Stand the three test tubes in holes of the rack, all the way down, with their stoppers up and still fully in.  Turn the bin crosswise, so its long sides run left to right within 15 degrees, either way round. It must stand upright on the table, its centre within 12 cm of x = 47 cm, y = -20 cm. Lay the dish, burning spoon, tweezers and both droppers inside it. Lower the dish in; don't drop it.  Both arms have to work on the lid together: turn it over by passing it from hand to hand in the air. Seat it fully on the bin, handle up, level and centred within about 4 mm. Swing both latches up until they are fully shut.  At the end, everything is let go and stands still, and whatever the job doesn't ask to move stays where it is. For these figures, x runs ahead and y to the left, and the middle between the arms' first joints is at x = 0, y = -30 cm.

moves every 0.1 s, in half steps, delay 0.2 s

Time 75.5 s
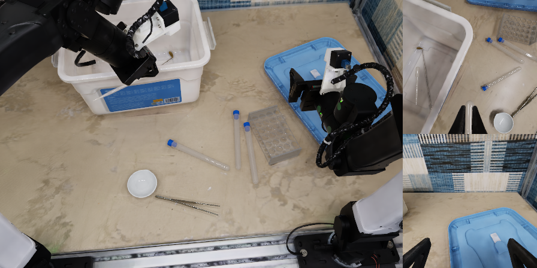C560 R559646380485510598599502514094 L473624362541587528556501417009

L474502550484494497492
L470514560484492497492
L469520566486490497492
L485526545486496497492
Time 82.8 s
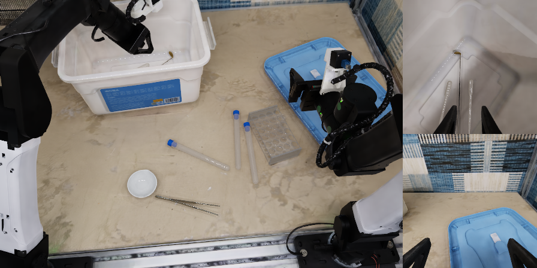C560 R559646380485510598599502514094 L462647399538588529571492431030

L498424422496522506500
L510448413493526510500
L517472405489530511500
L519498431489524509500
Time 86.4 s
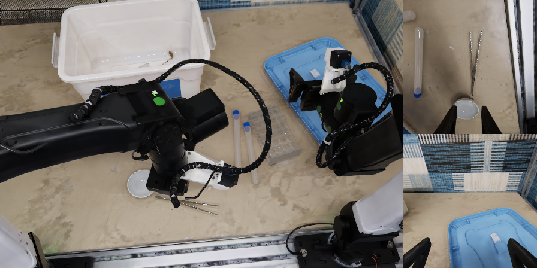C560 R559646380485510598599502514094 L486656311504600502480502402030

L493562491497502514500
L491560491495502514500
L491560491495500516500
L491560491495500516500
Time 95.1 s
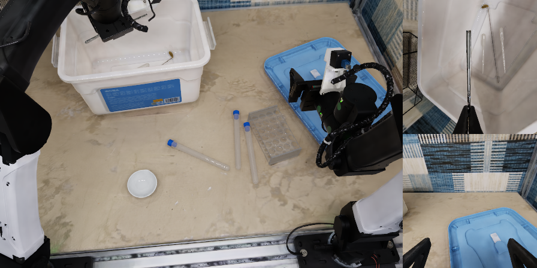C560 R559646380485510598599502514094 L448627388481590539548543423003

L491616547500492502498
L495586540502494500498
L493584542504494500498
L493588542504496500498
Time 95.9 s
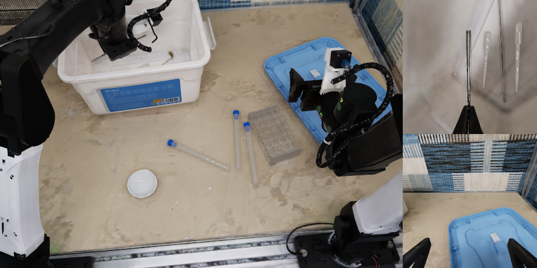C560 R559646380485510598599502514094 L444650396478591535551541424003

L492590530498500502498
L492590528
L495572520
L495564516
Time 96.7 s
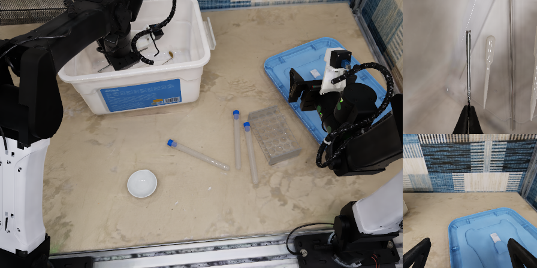C560 R559646380485510598599502514094 L442664400477591534550541424002

L495560510
L495560508
L495560508
L496554506
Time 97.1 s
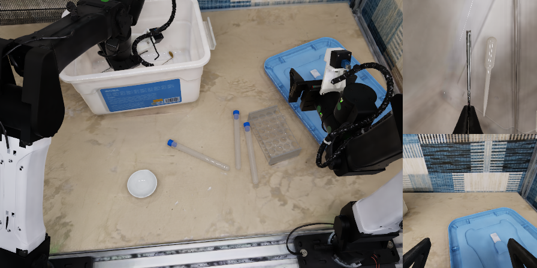C560 R559646380485510598599502514094 L442667401477591534550541424002

L496548506
L496544504
L496542504
L496542502
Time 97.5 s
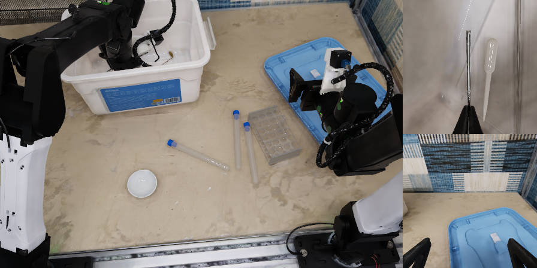C560 R559646380485510598599502514094 L442669402477591534550542424002

L496544502
L498538500
L498524500
L502506502
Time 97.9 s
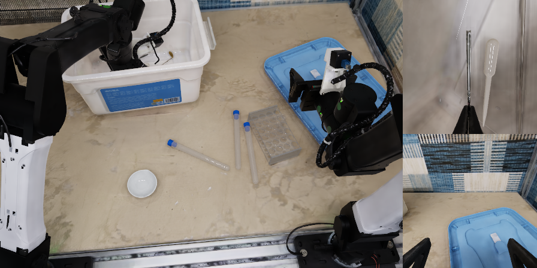C560 R559646380485510598599502514094 L441672402476591533550541424002

L502496504
L502494502
L500494500
L500496498
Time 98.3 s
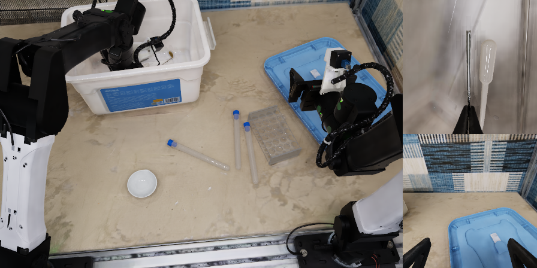C560 R559646380485510598599502514094 L441675402476591533550541424002

L500496498
L500496498
L500496498
L500496498
L500496498
L500496500
L500496500
L500494500
L500494500
L500496500
L500496500
L500496500
L500496500500500500528
L500496500500500500528
L507448490502500500518
L511402481504500498500
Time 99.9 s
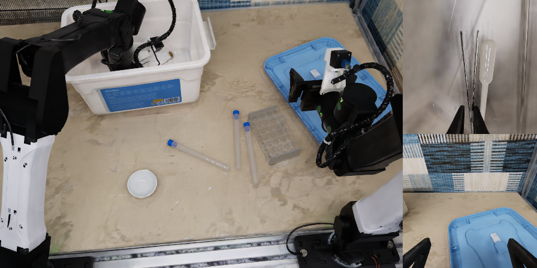C560 R559646380485510598599502514094 L441675402476591533550540424020

L518356477508500497500
L523320480516498495500
L523360486514498495500
L520378475508496497500
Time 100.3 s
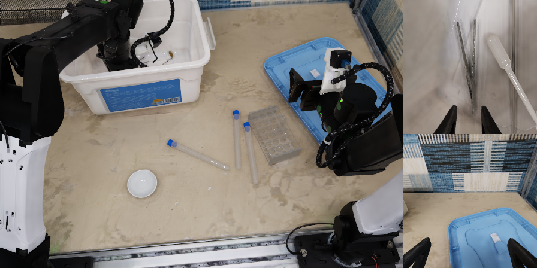C560 R559646380485510598599502514094 L441665399476592532550540423029

L512390467502496500500
L513376461502494500500
L515358457506494498500
L513384433503484488500
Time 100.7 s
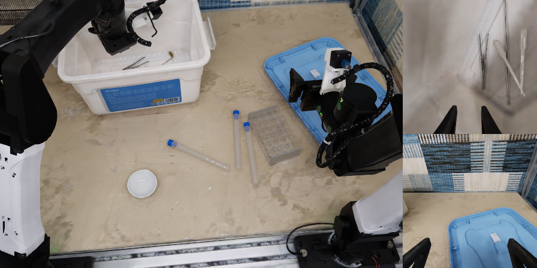C560 R559646380485510598599502514094 L444646398479590538551543426029

L504422408495474480500
L500472392486464473500
L502492392486460465500
L509510398489458463500
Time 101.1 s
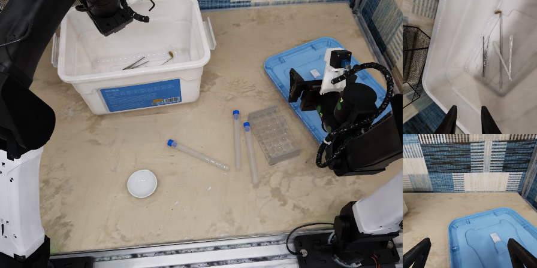C560 R559646380485510598599502514094 L446624389482590540558543431029

L515522407489456463500
L520516443496466470500
L521518451498466470500
L522522447498464468500
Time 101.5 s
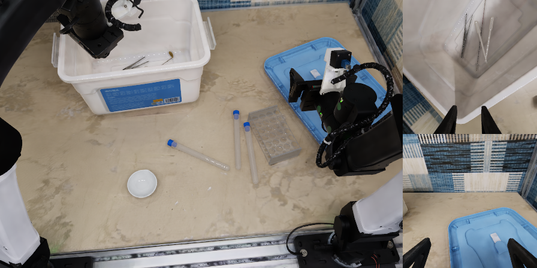C560 R559646380485510598599502514094 L445626371488595529576528441029

L519518455498470474500
L520514449498468472500
L522516447498464470500
L517520453496470476500
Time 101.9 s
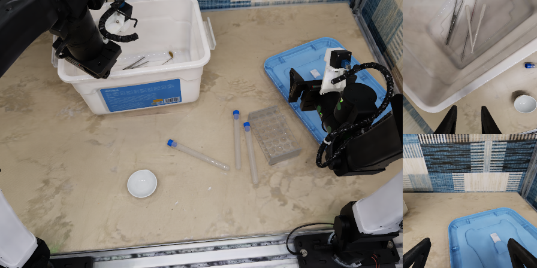C560 R559646380485510598599502514094 L445630362495597523587516453029

L520518449494468474500
L522522445494466470500
L517522453494472475500
L518520447494468474500
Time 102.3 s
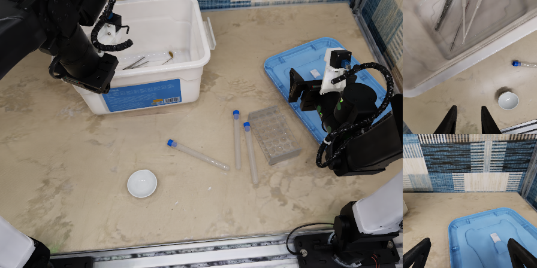C560 R559646380485510598599502514094 L446633353502598520594505466029

L522522445494466470500
L519522451492472475500
L520522447492470473500
L522524445492466469500
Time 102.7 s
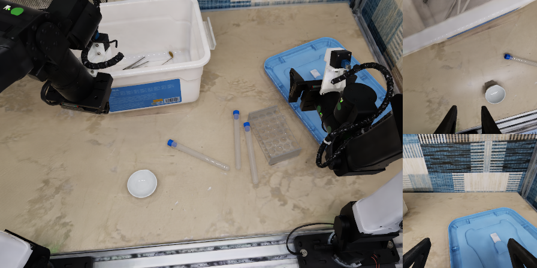C560 R559646380485510598599502514094 L446637342510598516598493481029

L518526449490472475500
L518526447488470475500
L522532447488468473500
L518538449488472477500
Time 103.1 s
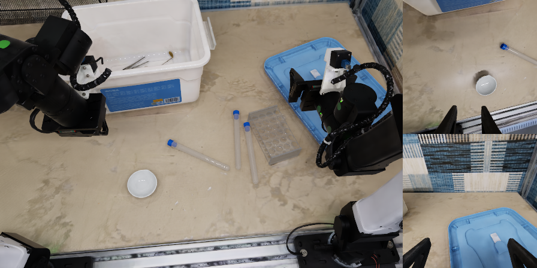C560 R559646380485510598599502514094 L447640332519597515598482496029

L518544449486472477500
L521548457486472477500
L521558453483472479500
L520540471487480483500
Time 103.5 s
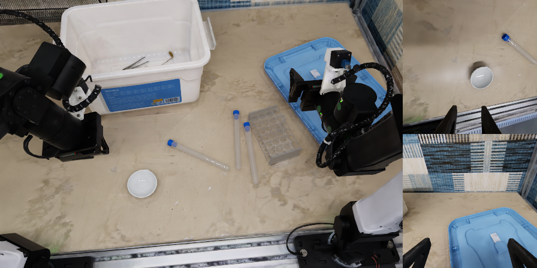C560 R559646380485510598599502514094 L447646323526596512596473511029

L525534490493486487500
L526534502497490490500
L524542498497492492500
L522540498497494492500
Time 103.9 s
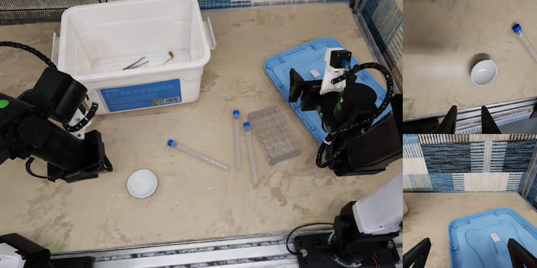C560 R559646380485510598599502514094 L448653318531595509592468521029

L520532501498494494500
L520526503498496494500
L518522503498496494500
L516524501496496496500
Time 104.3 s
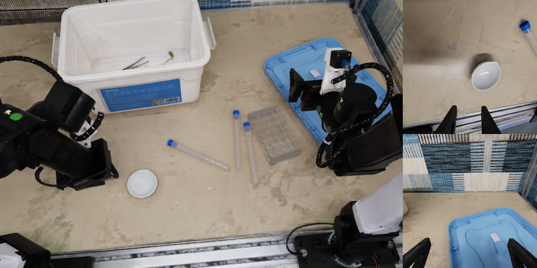C560 R559646380485510598599502514094 L450659317532594509591467524029

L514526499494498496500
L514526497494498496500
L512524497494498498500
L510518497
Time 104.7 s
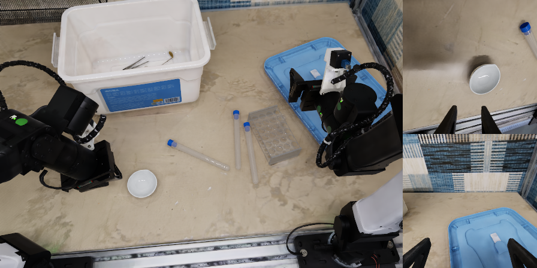C560 R559646380485510598599502514094 L451661317533594510590465525029

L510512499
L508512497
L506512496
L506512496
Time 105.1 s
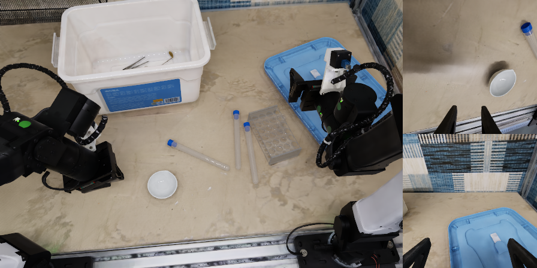C560 R559646380485510598599502514094 L452662317534593511590464526029

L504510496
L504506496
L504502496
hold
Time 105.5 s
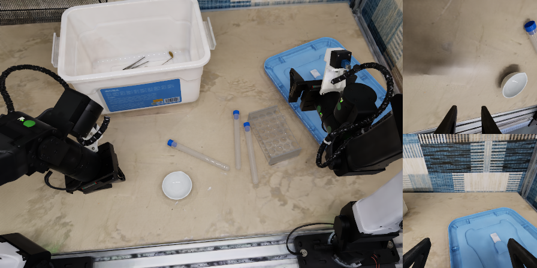C560 R559646380485510598599502514094 L452664317534594509590465527029

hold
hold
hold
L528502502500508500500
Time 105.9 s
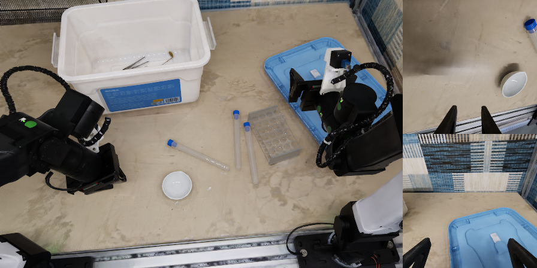C560 R559646380485510598599502514094 L453664317534594508590465527029

L558504504500518500500
L584502508502524500500
L569490521506516496500
L566494531510510495500
L560504530510508495500
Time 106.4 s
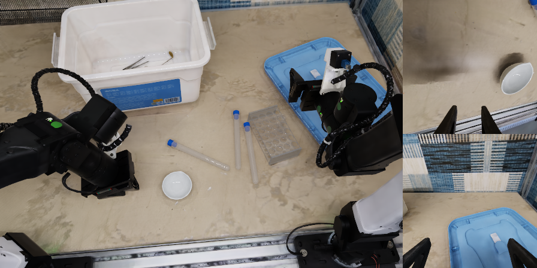C560 R559646380485510598599502514094 L461667314533594500593467518029

L560514524508508497500
L554510524508506497500
L542506529510502497500
L530504530510500497500
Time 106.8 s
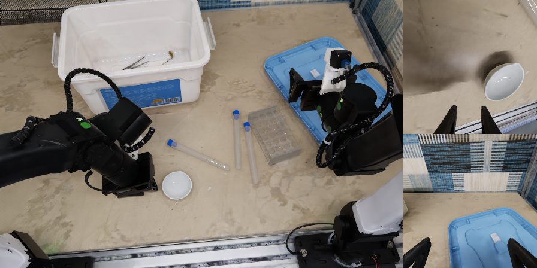C560 R559646380485510598599502514094 L469671314534594497594467512029

L522506528510498497500
L516506525510498497500
L515508521508498499500
L509510515508498501500
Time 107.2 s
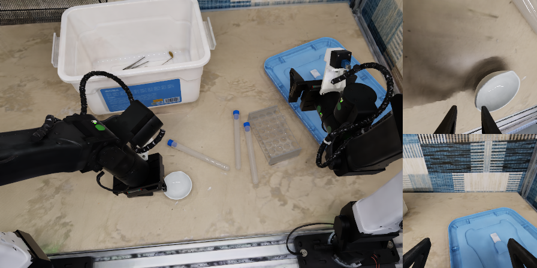C560 R559646380485510598599502514094 L474673316535594498593465511029

L505514510506498502500
L503514510506498502500
L501514510
L499510510
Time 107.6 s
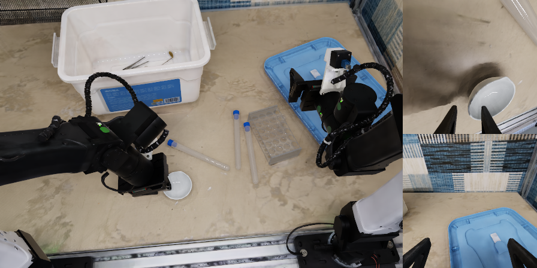C560 R559646380485510598599502514094 L476675317537593500592463510029

L497506508
L497502510
L495502508
L495502508
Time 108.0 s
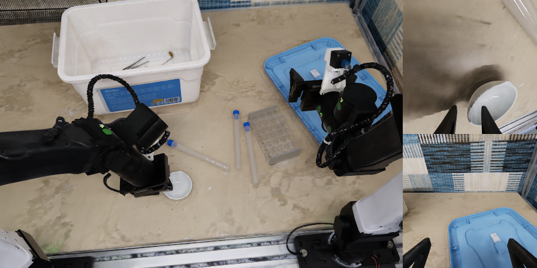C560 R559646380485510598599502514094 L476676317537593500592463510029

L495502508
L498502506
L498502504
hold
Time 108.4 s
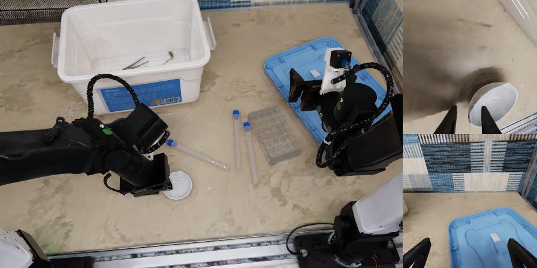C560 R559646380485510598599502514094 L476676318536593501593464510029

hold
hold
hold
hold
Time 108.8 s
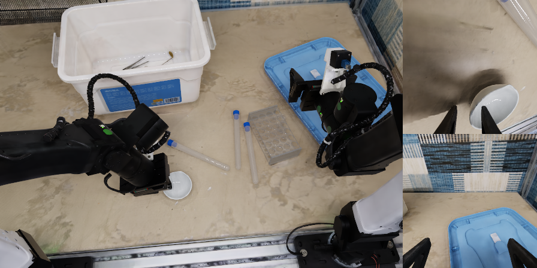C560 R559646380485510598599502514094 L476676318535593502593465510029

L500500500498500500470
L500500500498500500470
L500500500500500500490
hold
hold
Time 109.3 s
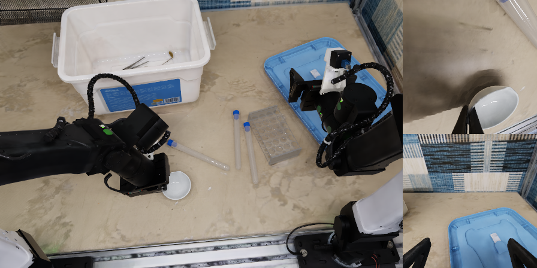C560 R559646380485510598599502514094 L476676318536593502593464510004

hold
L484458497
L468416496
L456376493
L454350499
L465394491
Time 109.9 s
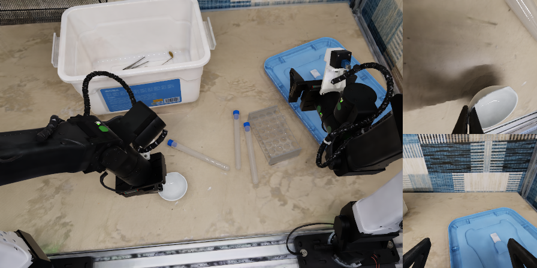C560 R559646380485510598599502514094 L473671318534594501593466512004

L473448480494506502497
L484488475492508503497
L491492483494506502497
L499488492498506498497
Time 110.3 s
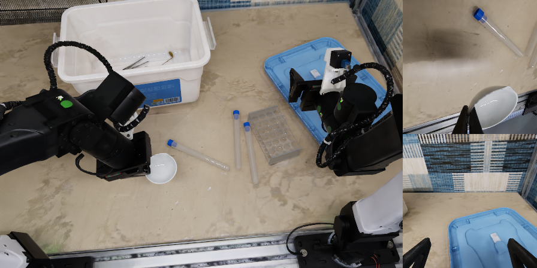C560 R559646380485510598599502514094 L469656319535594504593465512003

L502488496498504496497
L504486500500504494497
L506486504
L506488504
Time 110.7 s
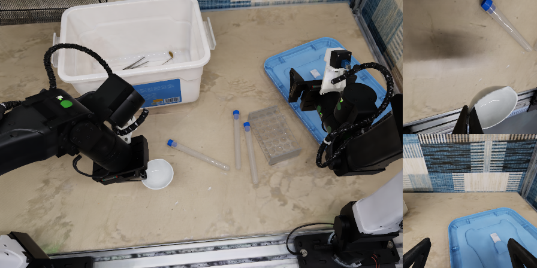C560 R559646380485510598599502514094 L467657317534594501594467511003

L504490502
L502494502
L502496502
hold
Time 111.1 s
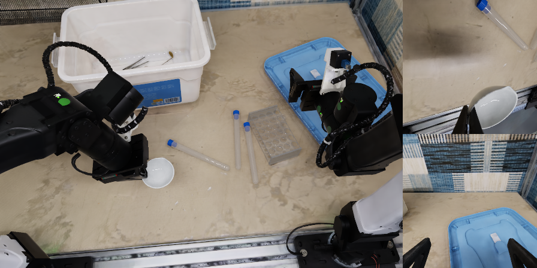C560 R559646380485510598599502514094 L468656317535594501593465510003

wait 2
L485474535504496500497
L471448570506494498497
L459430597508494499497
L455436595504498502497
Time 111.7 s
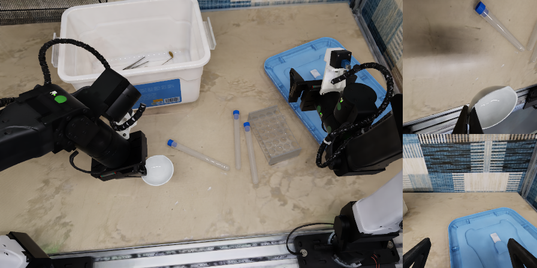C560 R559646380485510598599502514094 L467652320537593503592463511003

L456446581498502504497
L457450575496504504497
L458450579496504502497
L460450581496504502497
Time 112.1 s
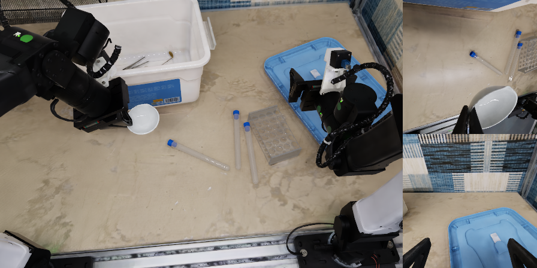C560 R559646380485510598599502514094 L460638340538591514590460514003

L471466576494504502497
L479482567494504502497
L486496561492504501497
L491506566492504501497
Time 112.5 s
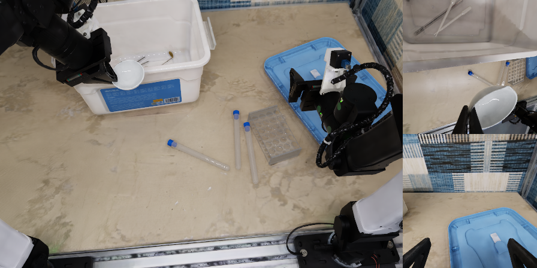C560 R559646380485510598599502514094 L454626357539590518590459514003

L497510574494502500497
L501516572494502500497
L507530571492502499497
L511544571490500501497
